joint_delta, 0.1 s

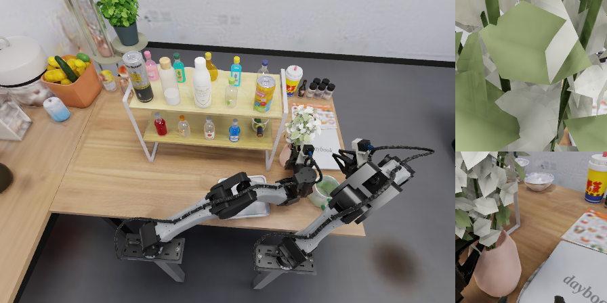R joints -53 111 80 -66 -76 -96, 338 -406 182, 76 61 -24, 62 -78 -1, 30. L joints -67 156 116 49 -72 11, 390 -268 139, 99 9 5, 9 -99 -5, 18. Camera -193 -22 932, 56 2 -83, 7 -100 3

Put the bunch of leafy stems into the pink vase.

R500500500500500500499 L500504505491495500498
